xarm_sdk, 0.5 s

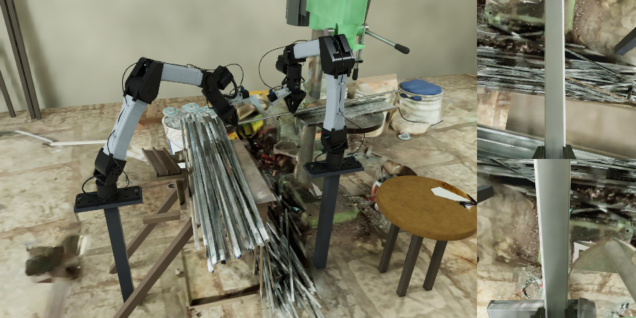R 295 -345 55, 0 -3 -100, 99 16 -1, 13. L 253 -84 45, 9 -54 -84, -99 -15 -1, 13. Camera -1092 251 686, 84 -22 -50, -25 -97 0
right.set_servo_cartesian([294.8, -344.9, 55.0, -179.7, 1.5, 99.0])
right.set_gripper_position(120)
left.set_servo_cartesian([253.4, -84.3, 44.5, -179.1, -33.0, -81.7])
left.set_gripper_position(120)

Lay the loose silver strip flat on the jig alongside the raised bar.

right.set_servo_cartesian([298.3, -354.3, 37.9, -179.1, 0.1, 99.1])
right.set_gripper_position(0)
left.set_servo_cartesian([258.3, -92.5, 26.2, -180.1, -31.6, -81.0])
left.set_gripper_position(0)
